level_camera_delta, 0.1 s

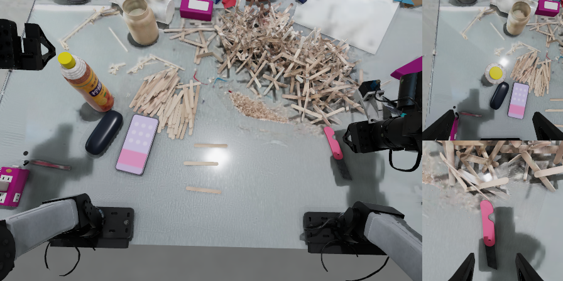R 350 624 198, -6 97 24, 99 2 16, 49. L -320 397 281, 3 87 49, 100 -1 -6, 95. Camera 717, 0 96 29, 100 0 0

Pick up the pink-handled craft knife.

R497517492501495498499
